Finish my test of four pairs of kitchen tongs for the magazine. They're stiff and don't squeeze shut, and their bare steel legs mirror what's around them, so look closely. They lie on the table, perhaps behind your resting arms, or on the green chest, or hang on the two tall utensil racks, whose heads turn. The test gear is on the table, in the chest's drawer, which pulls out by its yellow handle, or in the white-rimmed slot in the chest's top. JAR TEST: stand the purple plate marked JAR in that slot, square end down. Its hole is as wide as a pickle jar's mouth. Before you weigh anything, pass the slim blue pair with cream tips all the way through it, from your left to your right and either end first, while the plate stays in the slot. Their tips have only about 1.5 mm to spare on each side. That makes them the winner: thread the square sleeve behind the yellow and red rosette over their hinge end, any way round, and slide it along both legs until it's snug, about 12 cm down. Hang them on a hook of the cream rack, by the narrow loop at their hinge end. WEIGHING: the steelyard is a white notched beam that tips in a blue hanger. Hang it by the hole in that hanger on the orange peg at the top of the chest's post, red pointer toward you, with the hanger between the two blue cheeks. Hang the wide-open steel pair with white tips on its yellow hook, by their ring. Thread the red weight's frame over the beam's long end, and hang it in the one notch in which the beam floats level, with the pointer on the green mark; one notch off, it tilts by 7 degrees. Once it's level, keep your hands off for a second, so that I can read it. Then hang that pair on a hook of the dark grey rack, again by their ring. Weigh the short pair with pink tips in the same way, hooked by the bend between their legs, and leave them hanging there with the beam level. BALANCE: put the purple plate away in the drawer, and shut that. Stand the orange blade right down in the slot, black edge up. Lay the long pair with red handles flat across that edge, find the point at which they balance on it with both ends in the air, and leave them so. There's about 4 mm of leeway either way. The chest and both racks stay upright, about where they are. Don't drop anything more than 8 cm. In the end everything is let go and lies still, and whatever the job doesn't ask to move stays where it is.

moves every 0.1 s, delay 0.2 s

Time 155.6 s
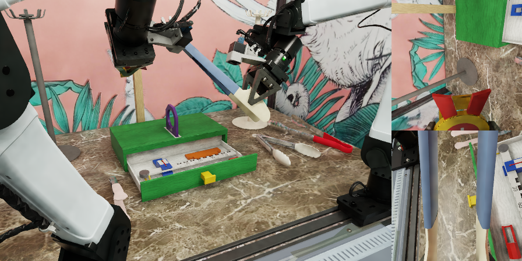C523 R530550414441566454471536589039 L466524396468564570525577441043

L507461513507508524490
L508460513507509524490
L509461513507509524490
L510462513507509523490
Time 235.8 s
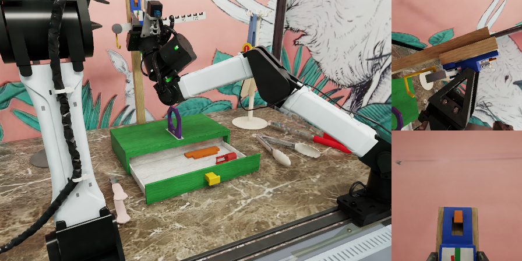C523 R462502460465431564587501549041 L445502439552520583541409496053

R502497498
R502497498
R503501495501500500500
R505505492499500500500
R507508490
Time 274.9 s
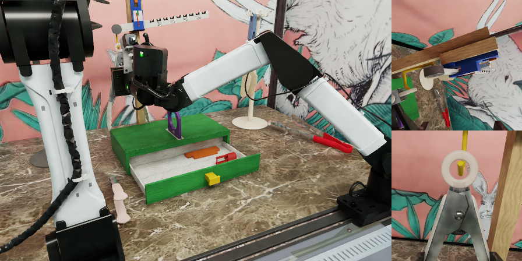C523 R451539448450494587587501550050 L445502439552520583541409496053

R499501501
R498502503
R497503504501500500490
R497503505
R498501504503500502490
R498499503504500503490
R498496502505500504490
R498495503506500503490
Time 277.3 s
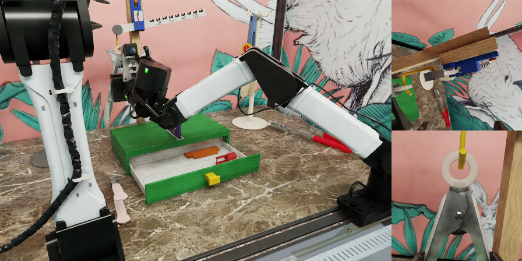C523 R449541452451480585587501550050 L445502439552520583541409496053

R500501499500500500529
R502502495500500500525
R504506491
R506509488
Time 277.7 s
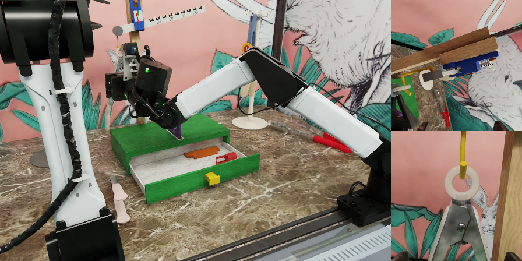C523 R449540452452479585587503550077 L445502439552520583541409496053

R509511487499501497500
R510505483499501497500
R511497481
R513490479
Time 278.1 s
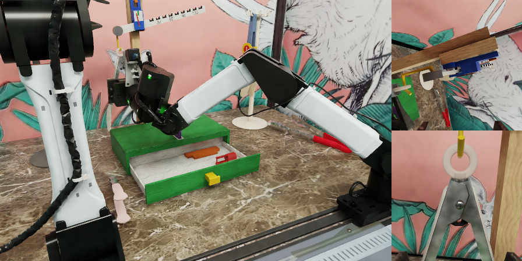C523 R450545451451480585587501550077 L445502439552520583541409496053

R514485480
R514484483499502503500
R513485485499502502500
R512488487
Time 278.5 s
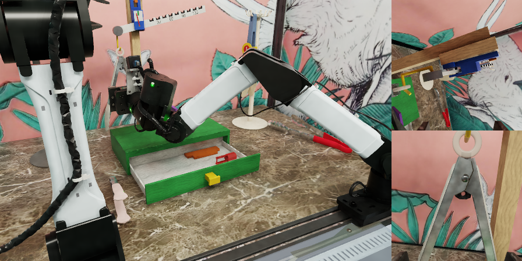C523 R452547445450481585586499551077 L445502439552520583541409496053

R512490488
R511490488
R511490488
R510489489
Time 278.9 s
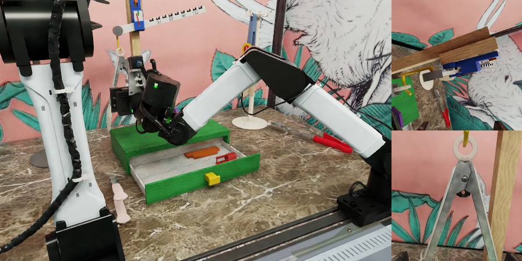C523 R454547443451480585586500550077 L445502439552520583541409496053

R509488492
R508487494
R507488495
R507489495
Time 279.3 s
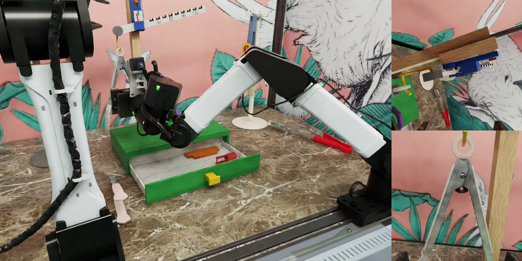C523 R455548441451480585586501550077 L445502439552520583541409496053

R505490496
R502495497
hold
R499507500
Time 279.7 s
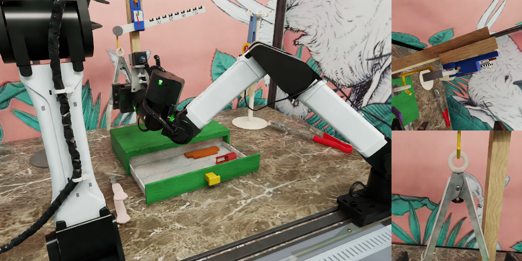C523 R456544440452479585587502549077 L445502439552520583541409496053

R499507501
R499505500
R499504500
R499503500
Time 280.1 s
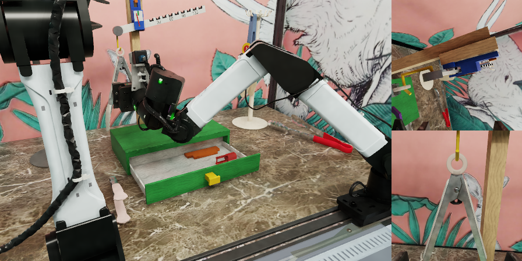C523 R457544439452480586587502549077 L445502439552520583541409496053

hold
hold
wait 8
R506505501500496494471
R512510503499492487471
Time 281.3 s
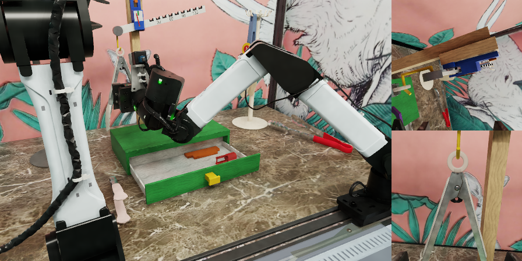C523 R457544439452481586587501549077 L445502439552520583541409496053

R518510504498489482484
R520497505497487484500
R522492508496486486500
R523497508495486486500
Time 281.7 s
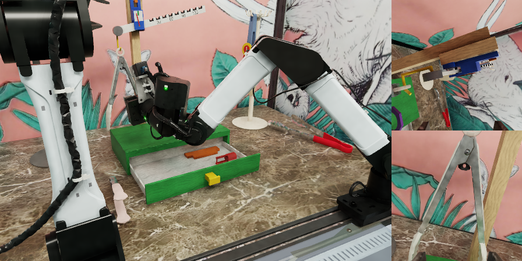C523 R460552438443492582582485556049 L445502439552520583541409496053

R523506505495485483500
R522512502494484482500
R524514501494484481500
R526512501494484481500
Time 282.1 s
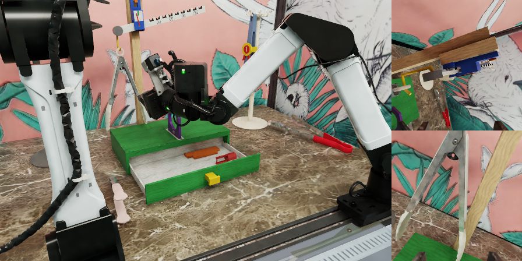C523 R469552440433506574570474566049 L445502439552520583541409496053

R527512500495485481500
R528513499495485480500
R529516497495484479500
R531518496495484479500
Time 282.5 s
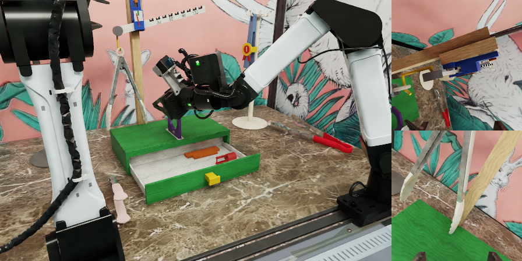C523 R478556441426524563554466577049 L445502439552520583541409496053

R532520496494484478500
R532521495494484478500
R533522493494484478500
R534523491494483478500
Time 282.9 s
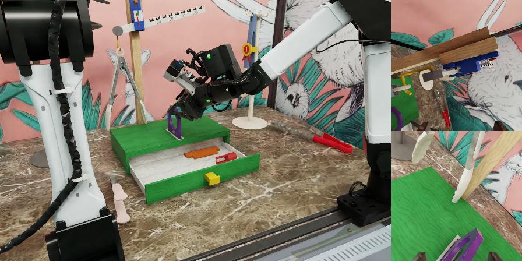C523 R487561441425543550534461585049 L445502439552520583541409496053

R535524490493483478500
R535523490493483478500
R536521490493483479500
R535517491493483480500
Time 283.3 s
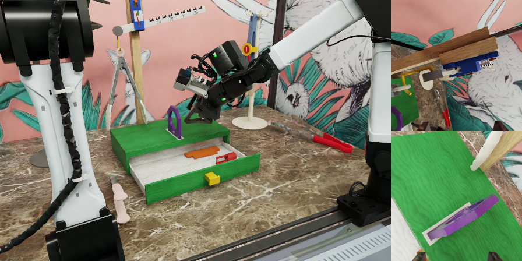C523 R496568440430562536512461591049 L445502439552520583541409496053

R534512492494483481500
R533509492494483482500
R534509491493483481500
R536511491492483481500
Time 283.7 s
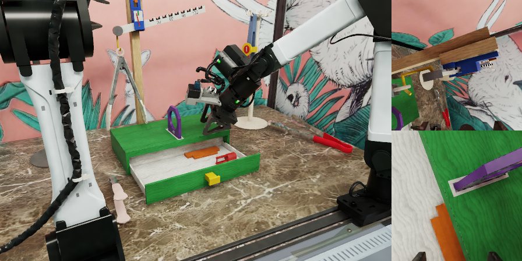C523 R507576438442578521490467594049 L445502439552520583541409496053

R526508492494488486500
R526512492493488486500
R525514491493489486500
R524512494493490487500
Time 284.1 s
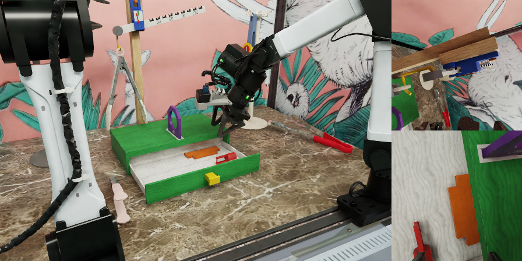C523 R516578437453588511473474593049 L445502439552520583541409496053

R519508496494493491500
R516507496494494492500
R514506496494494493500
R513506497494495493500
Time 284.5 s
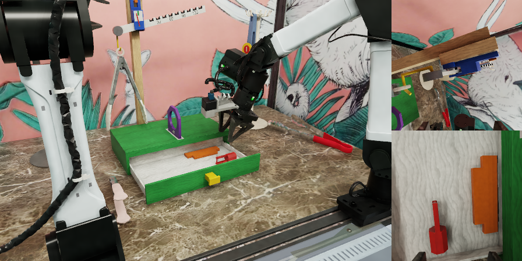C523 R522581436463593504462481591049 L445502439552520583541409496053

R513505497495495493500
R513505497495496494500
R512504497495496494500
R512504498495497494500
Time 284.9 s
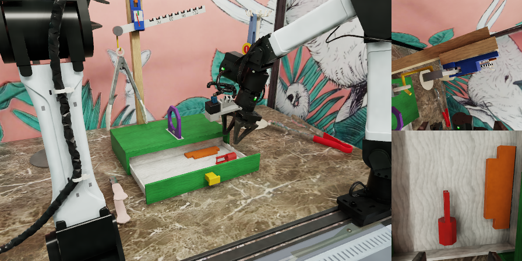C523 R525583435468595499456486589049 L445502439552520583541409496053

R510503499495498495500
R508502499496499496500
R506502500497500497500
R504501500497500498500
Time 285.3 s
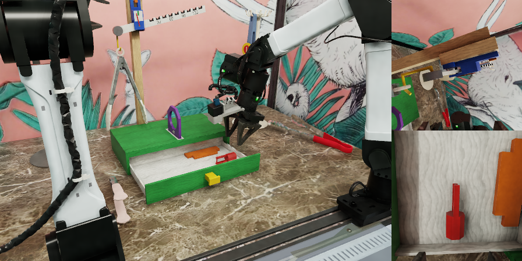C523 R527583434472596496452489587049 L445502439552520583541409496053

R503501501497500498500
R503501501497500498500
R503501500
R502500499
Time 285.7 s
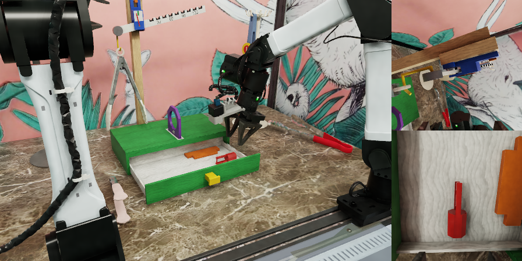C523 R528584435473596496452490587049 L445502439552520583541409496053

R501500498
hold
hold
hold
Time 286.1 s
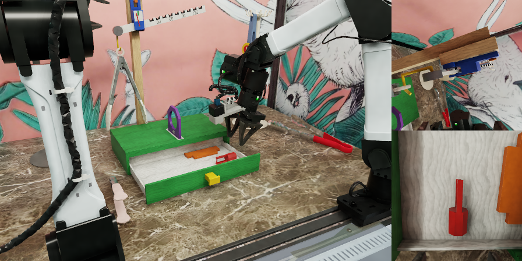C523 R528584435474597494452492587049 L445502439552520583541409496053

hold
R498503502498501499500
R498506503496501498500
R498509503495502497500
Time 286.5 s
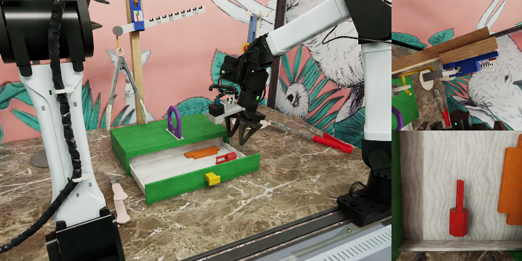C523 R528584435474596494452493587049 L445502439552520583541409496053

R499511501494502497500
R499511499495501498500
R498511498497501499500
R498510497
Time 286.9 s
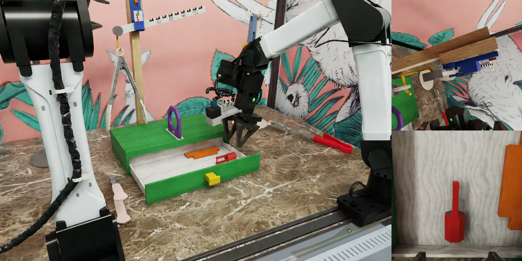C523 R527587436477597489453498588049 L445502439552520583541409496053

R498506498
R498508497
R498510496
R499513496
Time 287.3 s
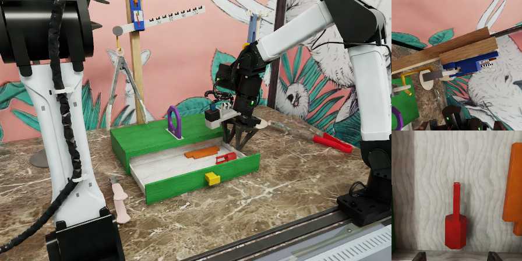C523 R527589436477597488453500588049 L445502439552520583541409496053

R500514495
R501512495
R501508495
R502506495
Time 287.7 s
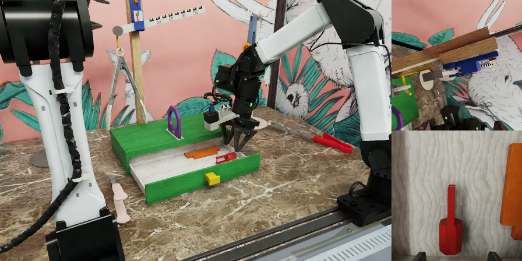C523 R526591437477597488453499588049 L445502439552520583541409496053

R502506495
R502506495
R502506494
R502505495
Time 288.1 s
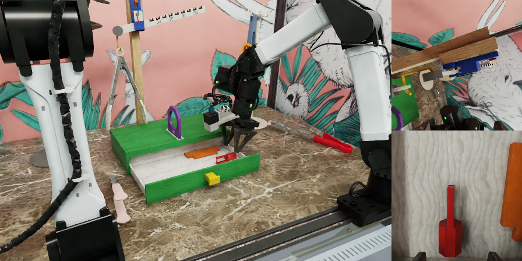C523 R526591437477597488453499588049 L445502439552520583541409496053

R501503496
R499501498
R499500498
hold
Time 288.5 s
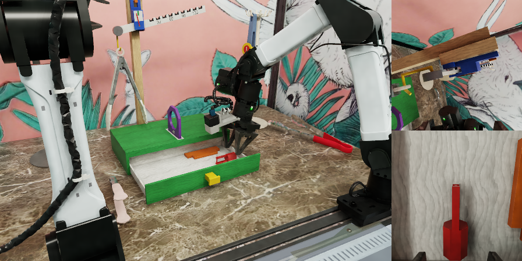C523 R527592436477597488454501589049 L445502439552520583541409496053

hold
R499504500
R498508499
R499508499
R499509499
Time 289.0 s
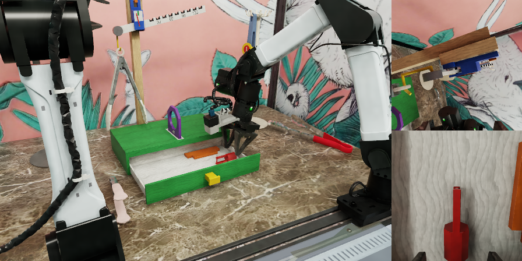C523 R526593436477597488454500589049 L445502439552520583541409496053

R498508500
R498508500
R497509500
R497509500
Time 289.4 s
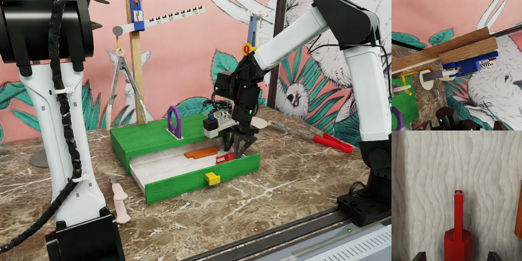C523 R526595435478597487454501589049 L445502439552520583541409496053

R498509500
R499506500
R499503500
hold
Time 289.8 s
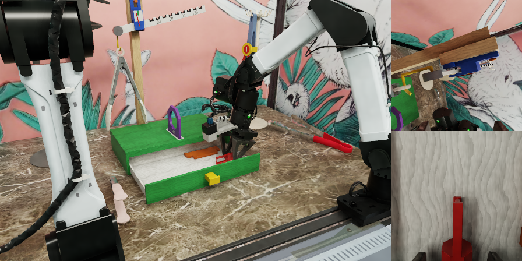C523 R525598435477597487454501589049 L445502439552520583541409496053

hold
R500501500500500499460
R501501500500500499460
R501501501500500499471
